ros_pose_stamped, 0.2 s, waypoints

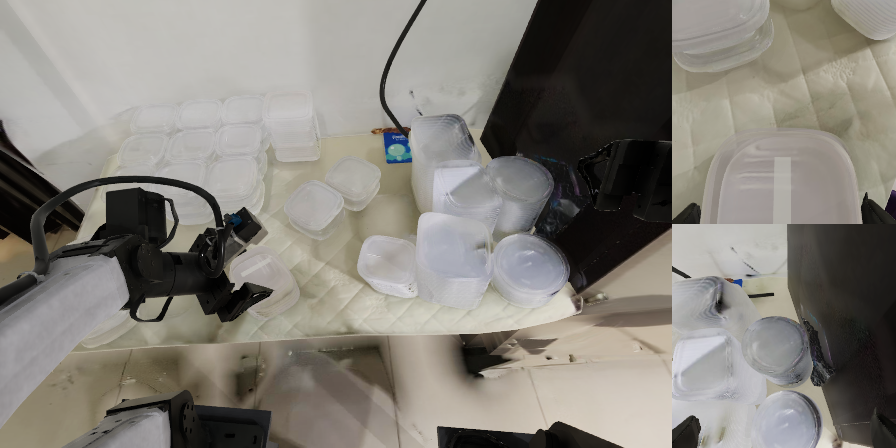R 278 -271 297, 82 2 -58, 2 -100 -2, 92. L 242 181 70, 42 -54 -73, -78 -62 1, 85. Camera 1 14 568, 57 6 -82, 8 -100 -2
right_pose: {position: {x: 0.2781, y: -0.2711, z: 0.2973}, orientation: {x: -0.888, y: -0.003, z: -0.459, w: 0.012}}
right_gripper: {position: 0.0918}
left_pose: {position: {x: 0.2422, y: 0.1811, z: 0.0698}, orientation: {x: 0.837, y: -0.403, z: 0.333, w: 0.164}}
left_gripper: {position: 0.0847}

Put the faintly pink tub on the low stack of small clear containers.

right_pose: {position: {x: 0.2781, y: -0.2711, z: 0.2975}, orientation: {x: -0.888, y: -0.003, z: -0.459, w: 0.012}}
left_pose: {position: {x: 0.2510, y: 0.1816, z: 0.1118}, orientation: {x: 0.829, y: -0.410, z: 0.349, w: 0.153}}
left_gripper: {position: 0.0816}
